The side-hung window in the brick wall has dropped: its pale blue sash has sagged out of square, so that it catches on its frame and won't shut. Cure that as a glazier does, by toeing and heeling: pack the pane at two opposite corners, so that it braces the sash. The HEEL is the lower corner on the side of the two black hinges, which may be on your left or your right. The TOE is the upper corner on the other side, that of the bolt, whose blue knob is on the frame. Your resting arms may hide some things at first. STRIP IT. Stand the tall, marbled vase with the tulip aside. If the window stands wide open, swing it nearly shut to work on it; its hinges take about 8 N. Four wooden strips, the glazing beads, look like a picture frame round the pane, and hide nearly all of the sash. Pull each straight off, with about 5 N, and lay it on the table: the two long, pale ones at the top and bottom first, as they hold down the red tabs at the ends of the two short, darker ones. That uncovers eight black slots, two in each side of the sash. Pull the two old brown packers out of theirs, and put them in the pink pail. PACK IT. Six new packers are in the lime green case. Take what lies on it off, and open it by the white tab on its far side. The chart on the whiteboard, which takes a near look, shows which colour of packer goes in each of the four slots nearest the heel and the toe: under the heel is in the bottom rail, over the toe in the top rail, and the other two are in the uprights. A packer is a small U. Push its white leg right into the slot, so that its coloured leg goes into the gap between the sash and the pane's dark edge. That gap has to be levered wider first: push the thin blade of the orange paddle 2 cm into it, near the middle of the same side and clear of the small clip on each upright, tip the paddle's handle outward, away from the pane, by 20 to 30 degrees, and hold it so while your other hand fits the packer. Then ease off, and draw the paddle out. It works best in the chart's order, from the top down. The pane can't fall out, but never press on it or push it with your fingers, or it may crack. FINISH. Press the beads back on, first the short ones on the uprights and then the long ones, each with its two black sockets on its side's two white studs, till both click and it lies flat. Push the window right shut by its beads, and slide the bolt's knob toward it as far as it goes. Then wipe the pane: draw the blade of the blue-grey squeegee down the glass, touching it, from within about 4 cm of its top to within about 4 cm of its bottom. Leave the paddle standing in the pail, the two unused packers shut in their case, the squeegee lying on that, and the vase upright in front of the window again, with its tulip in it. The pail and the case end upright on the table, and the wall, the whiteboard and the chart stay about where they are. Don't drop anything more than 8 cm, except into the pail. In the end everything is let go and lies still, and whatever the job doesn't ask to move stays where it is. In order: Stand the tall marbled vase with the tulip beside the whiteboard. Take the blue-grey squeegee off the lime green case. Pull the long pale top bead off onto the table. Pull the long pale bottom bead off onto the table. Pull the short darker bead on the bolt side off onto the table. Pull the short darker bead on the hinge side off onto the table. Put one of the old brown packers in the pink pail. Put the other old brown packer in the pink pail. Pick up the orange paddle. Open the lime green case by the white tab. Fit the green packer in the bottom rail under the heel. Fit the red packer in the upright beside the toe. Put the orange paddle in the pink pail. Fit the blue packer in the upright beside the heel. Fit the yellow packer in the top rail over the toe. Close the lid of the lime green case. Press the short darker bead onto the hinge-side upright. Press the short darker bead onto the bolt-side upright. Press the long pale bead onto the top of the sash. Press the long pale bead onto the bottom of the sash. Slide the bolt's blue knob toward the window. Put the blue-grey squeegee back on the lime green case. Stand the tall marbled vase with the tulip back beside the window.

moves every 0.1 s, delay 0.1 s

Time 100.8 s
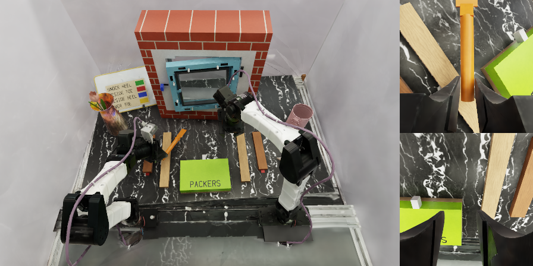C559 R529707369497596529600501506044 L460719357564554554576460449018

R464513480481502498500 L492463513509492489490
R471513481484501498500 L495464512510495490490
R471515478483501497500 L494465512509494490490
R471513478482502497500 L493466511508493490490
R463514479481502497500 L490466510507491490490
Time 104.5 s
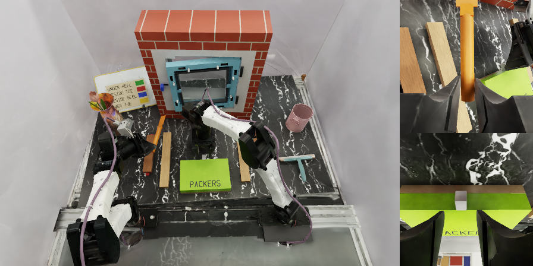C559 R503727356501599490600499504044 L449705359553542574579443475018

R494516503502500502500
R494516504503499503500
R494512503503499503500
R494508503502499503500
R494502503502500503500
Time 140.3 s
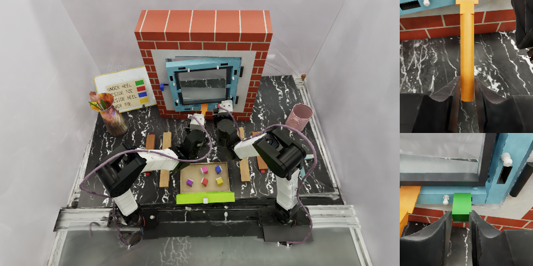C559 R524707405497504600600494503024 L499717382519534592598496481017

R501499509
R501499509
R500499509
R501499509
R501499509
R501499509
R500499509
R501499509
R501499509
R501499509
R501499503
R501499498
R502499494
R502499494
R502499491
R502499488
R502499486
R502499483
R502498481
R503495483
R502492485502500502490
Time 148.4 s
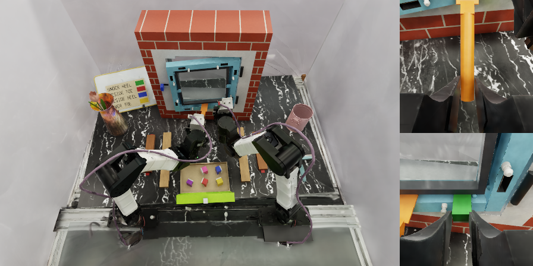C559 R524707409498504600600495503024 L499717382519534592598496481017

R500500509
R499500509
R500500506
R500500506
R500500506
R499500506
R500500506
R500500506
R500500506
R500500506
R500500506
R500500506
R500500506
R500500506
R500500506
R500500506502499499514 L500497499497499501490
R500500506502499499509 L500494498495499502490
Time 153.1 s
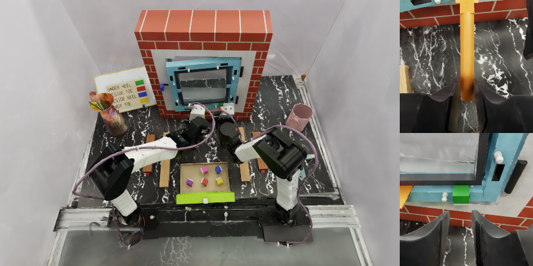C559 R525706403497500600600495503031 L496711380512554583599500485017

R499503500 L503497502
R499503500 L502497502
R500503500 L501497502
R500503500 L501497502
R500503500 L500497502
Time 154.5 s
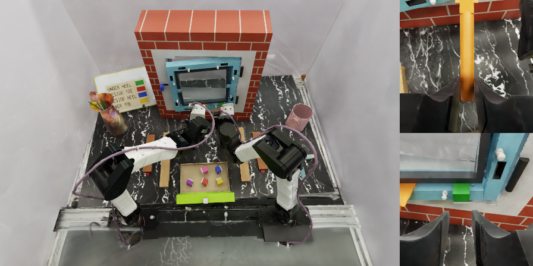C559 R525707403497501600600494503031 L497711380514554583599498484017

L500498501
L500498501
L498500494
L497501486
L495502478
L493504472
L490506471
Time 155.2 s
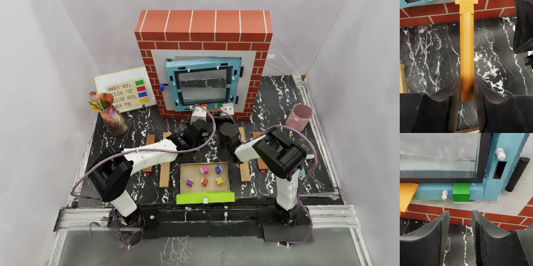C559 R525707403497501600600494503031 L498710377515552584599499483018

L488509472
R498491488496498502515 L486516473496499502490
R496483476492496503515 L486520474495499504490
R495474465489495504511 L486520476495499504490
R498471471493496506500 L487520481495499505490
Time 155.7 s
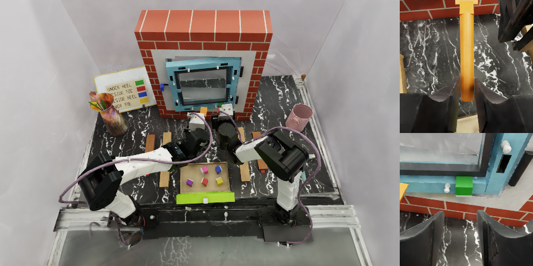C559 R524707399495507600600493505046 L498708369517548586598496483018

R499475470491497506500 L486520485494498505490
R501488468487497503500 L486520490494498505490
R499491461483495502500 L486520490494499506490
R500488469488497503500 L486520490494499506490
R500483469488497504500 L486521490494500506490
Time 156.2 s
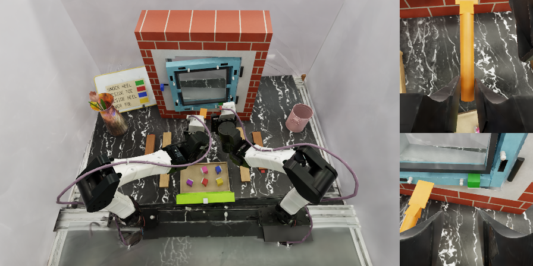C559 R521696387488516598599499512046 L498708367517547587598495483018

R498481469487497505500 L488519491494500506490
R495478464486496505500 L491514493495500505490
R494470459485496507500 L493502496496500497490
R495471457484497507500 L493494497496501488490
R498480462484498505500 L495490498497501485490
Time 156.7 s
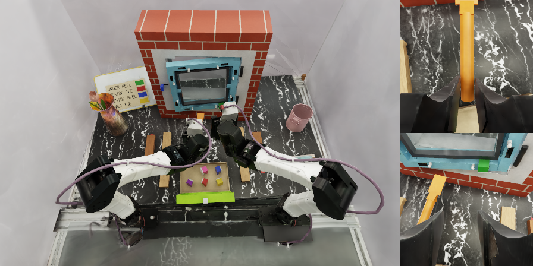C559 R519688375482529594598505517046 L495712365515552584599498484018

R500488460481499504500 L495484500497502480490
R501491457478500504500 L498482502497502477490
R501492465482500504500 L501487501498503480490
R501491463481501505500 L503483502498503477490
R502494460478502504500 L506479502499504474490
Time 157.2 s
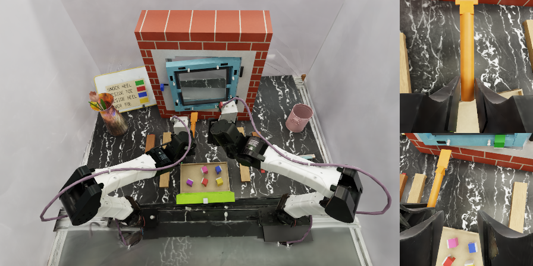C559 R515682362477546585597513519046 L489708363523551583597478487018

R499495456475503504500 L503476503498504471490
R495497455473504505500 L502472503499504468490
R497510457470506502500 L505469503499505467490
R499517457469507500500 L506470501499506467490
R500519459469508500500 L507469501499506467490
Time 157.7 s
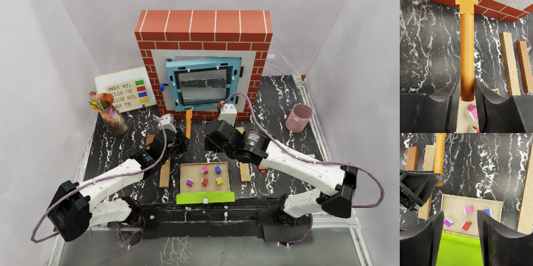C559 R511679348474566570596523514046 L485702364536545582586450490018

R499519461470508500500 L506468500500506467490
R499521465471510500500 L505466500501506467490
R497524468471510499500 L504464500501506467490
R495529471472512498500 L504462500502507467490
R494532475473512498500 L504461500502507467490
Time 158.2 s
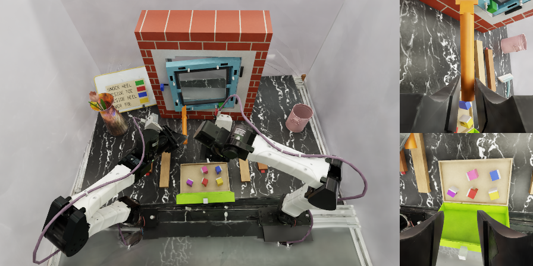C559 R508688336480587546597523498046 L481695364548534581564423495018

R494536481474514497500 L504461498502507467490
R494539485476515496500 L503461498503507468490
R497529490482512497500 L504466497504507475490
R499532493482513495500 L503465498505507476490
R500535494482513494500 L502465498505506476490
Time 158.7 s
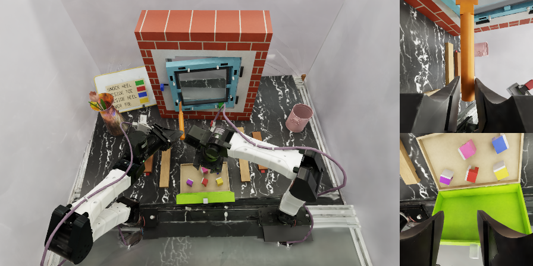C559 R504702329489597521597515480046 L479687364557519580534406498018

R501532496484512494500 L501468498505506479490
R501538496484512493500 L500469501505505481490
R501537495485512495500 L500469502506505482490
R502532496487511496500 L500473503506505485490
R503531498490509497500 L500479506506505489490
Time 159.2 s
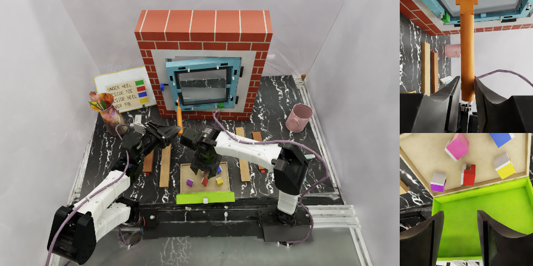C559 R502714328497600506595505469046 L478681365559508581514401499018

R503526499494507498500 L501483508505505492490
R503523500496505499500 L502484508506505494490
R503521500497505499500 L502484508506505495490
R503516501498504499500 L503481505508504496490
R504510501498504499500 L502480507508504497490
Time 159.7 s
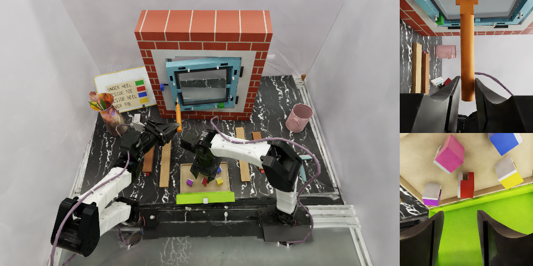C559 R502723328499600500594501465046 L477681368560505580506400502018

R505505501498504499500 L502479508509504498490
R506504501498504498500 L502480510508504498490
R507504500498504498500 L502479511509504499490
R507504500498504497500 L502477511509504499490
R507504500498503497500 L502477510510504499490
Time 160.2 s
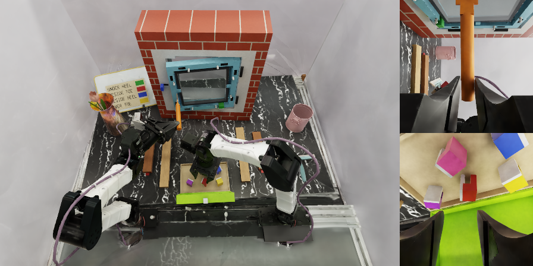C559 R501725328498600500593502464046 L476681371560505580505400503018

R505502500 L502478507509504499490
R503501499 L503479504509504499490
R503500498 L503479503509504499490
R502500498 L503480503509504499490
R502500498 L503480503509504499490
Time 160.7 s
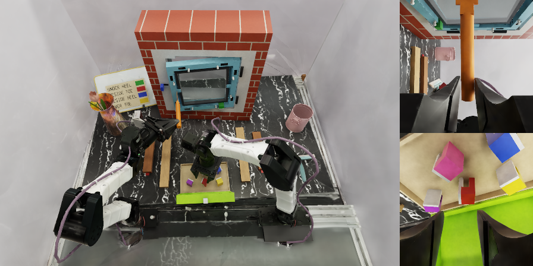C559 R502725329498600499592501462046 L476680372560504580505400502018

R502500498 L503482502508503499490
R502500498 L502487500506502499490
L501493499504501500490
hold
hold
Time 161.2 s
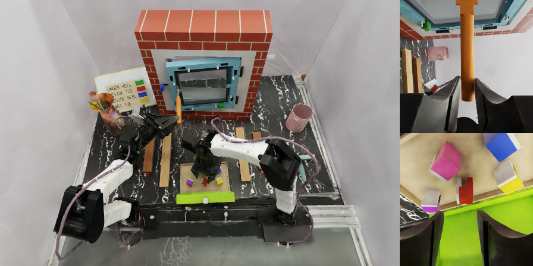C559 R502725328499600499592500462046 L477675373563497578503400494018

L499502501
L499503501
L499502501
L499503501
L499502501
L499502501
L500502501
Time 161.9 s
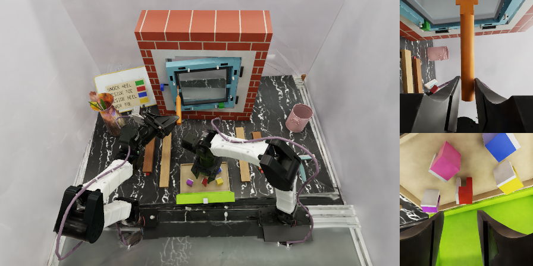C559 R502725328499600499592500462046 L477675373563497578503400493018

L500502501
R501505500 L499502503
R502511500 L498501504500500500490
R502515500 L497501506
R498516502 L496499506501502499490
R494515505502500503500 L498497502502502499490
R492515506502500504500 L500497500502503499490
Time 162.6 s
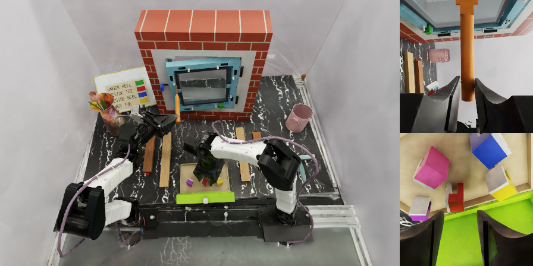C559 R505730327502600497592497462046 L476676375562498578504400494018

R492510506502500504500 L502497497
R492505506502500504500 L502497497
R492501506502500504500 L497497497
R493500505502500503500 L492497498
R495500505502500503500 L492497498
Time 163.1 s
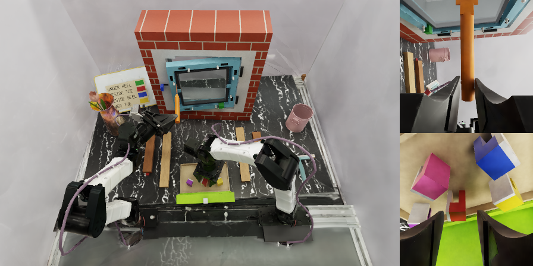C559 R504733327501600498592498462046 L475676375563497577504400494018

R496500504 L495498498
R497500503 L497497499
R499499502501500501460 L498497502
R500499501500500500460 L498497506
R501499501500500500465 L498497508
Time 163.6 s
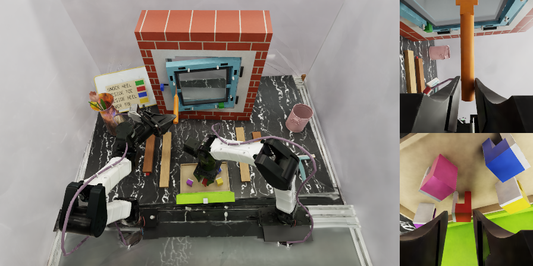C559 R503733328499600499592501462029 L474676375565497576504400493018

R501499500500500500477 L498496510
R501499500500500500477 L498495510
R501499500500499500477 L498495509
L498496506
L498496503
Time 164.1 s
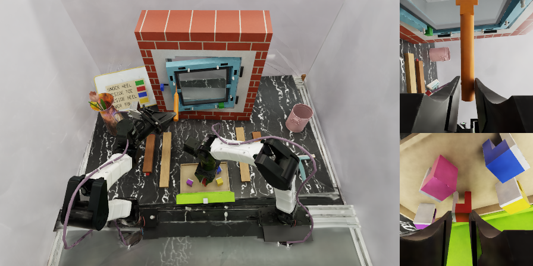C559 R503733328499600499592501462024 L474676378565497576504400493018

L498496502
L498496502
L498496502
L498496502
L499496501
L499496501
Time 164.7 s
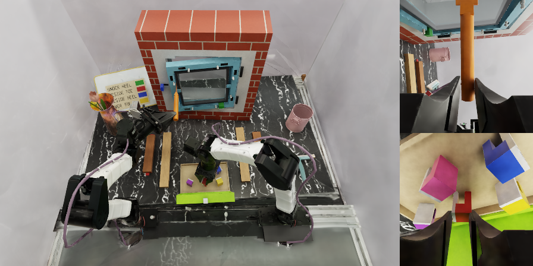C559 R503733328499600499593501462024 L474676378565497576504400493018

L499497501
L499498501
hold
hold
hold
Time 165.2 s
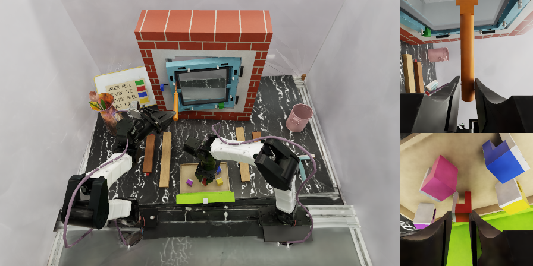C559 R503733328499600499593501462024 L474675378565496576503400492017

hold
R500485500 L493500502500505501490
R500470499 L487500503500510501490
R499457502502500499490 L482500504500516502490
R494446507505500501490 L482502502500519502490
R491446515512498500490 L482501503500520503490
R492452521517497497490 L482501504500521503490
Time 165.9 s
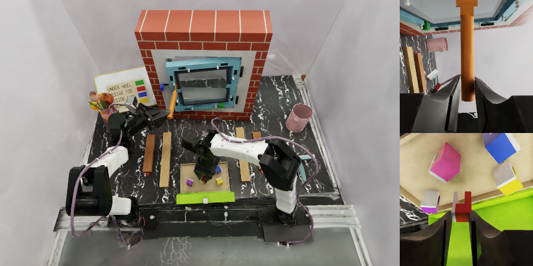C559 R502721329498600501593502462024 L468674380577496563502400492017

R492458528523496494490 L482501505500521503490
R490461532526495493490 L482502505500521503490
R489464535528494492490 L489502503500514502490
R489468538529494491490 L494502500500508502490
R489471540530495490490 L499502499
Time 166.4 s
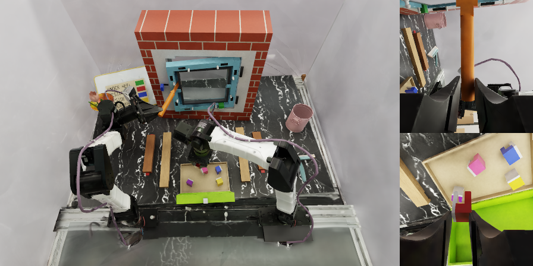C559 R497707339499597525594509468024 L462674382589498545502400492017

R488470541530495490490 L500502499
R487468541531495490490 L500502499
R486465542532495491490 L500502498
R486465542532495491490 L500502498
R485463542533495491490 L500502499
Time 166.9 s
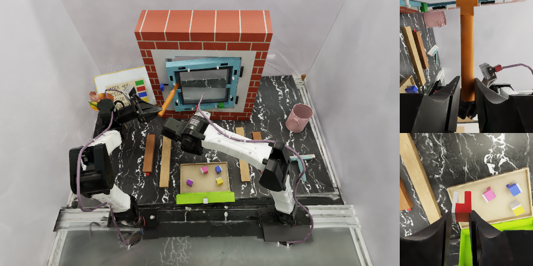C559 R493696351504585553597510477024 L462674382590498544502400492017

R483461543534495492490 L500502498
R480459544534495493490 L500502498
R482468534527496496490 L500502498
R480465535528497497490
R478463536529496497490
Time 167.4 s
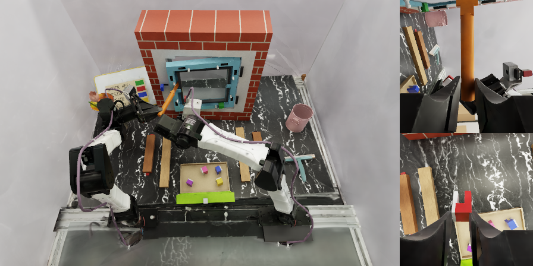C559 R490686363506565575599506487024 L462674382590499544503400491017

R480468529525497498490
R479466531526497498490
R480464532528498497490
R483470526523499498490
R482461528526498500490
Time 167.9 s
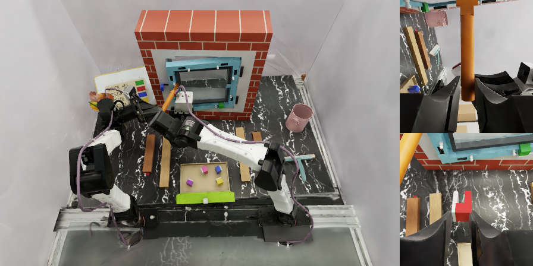C559 R485679373503546589600502496024 L462674382590499544503400491017

R482453530528498501490
R485459524524499502490
R486448527527499504490
R487439530529499505490
R490443532527499505490
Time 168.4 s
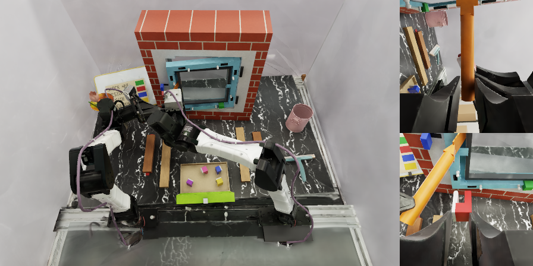C559 R478674381498525597600495504024 L462674382590499544503400491017

R493445531524500506490
R495455527518501507490
R495470523513501506490
R493483522508500505490
R490489521506499505490
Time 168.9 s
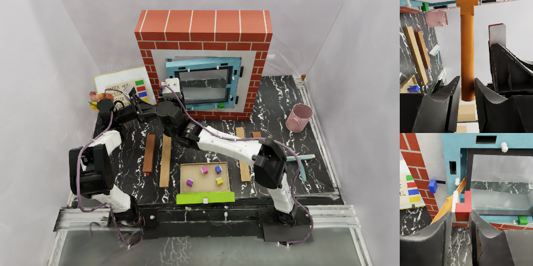C559 R478661391497506600600494503024 L462674382590499544503400491017

R489488521505499506490
R490486518505499507490
R490485515504499507490
R491486510504498507490
R491488509504498506490
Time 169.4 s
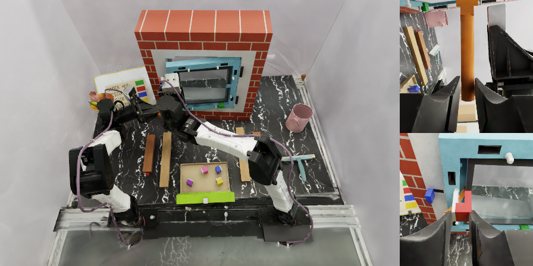C559 R477662398498504600600493503024 L462674382590499544503400491017

R492490509503499506490
R492490511503499506490
R492490513503499506490
R493492510503499505490
R493494506503499504490
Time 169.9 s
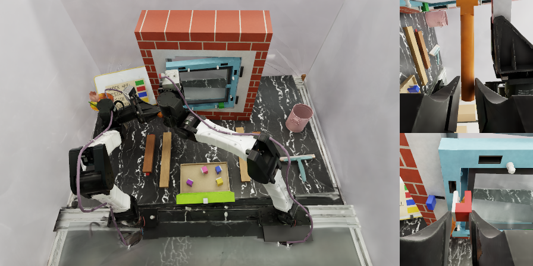C559 R477660401497503600600495503024 L462674382590499544503400491017

R492494503502499504490
R491493502502499504490
R492493502503499504490
R492493502503499505490
R493495502502499504490
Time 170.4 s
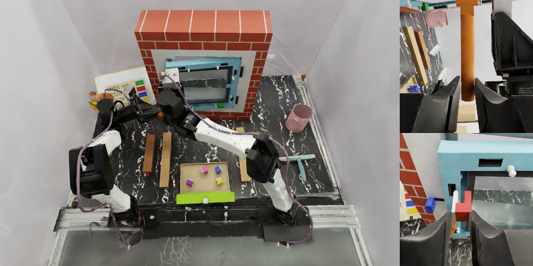C559 R477660401497503600600495503024 L462674382590499544503400491017

R494493501502499504490
R496492500502499504490
R498494499502500503490
R499496499
R500498499
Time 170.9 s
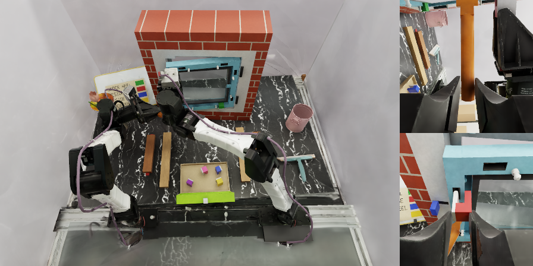C559 R475659402496501600600498504024 L462674382590499544503400491017

hold
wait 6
R501503501498500500490
R500504502496501500490
R500504501496501500490
R499504501496500500490
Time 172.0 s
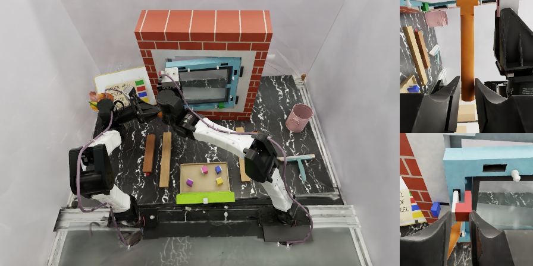C559 R475658402496501600600499504024 L462674382590499544503400491017

R500508501497500499490
R500509501497500499490
R500507501
R500507501
R500506501
